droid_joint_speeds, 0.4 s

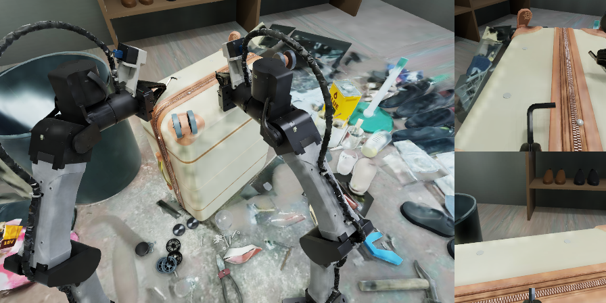R joints 30 111 146 -39 0 0, 452 -50 537, 86 50 -8, 50 -86 0, 3. L joints -21 108 150 -54 18 3, 423 92 532, 76 -62 -19, -63 -78 1, 3. Camera -57 -33 872, 63 -4 -78, -7 -100 0

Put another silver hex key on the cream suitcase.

[0.00, -0.04, -0.15, 0.08, 0.00, -0.01, 1.00, -0.01, -0.18, -0.45, 0.27, -0.01, 0.00, 1.00]
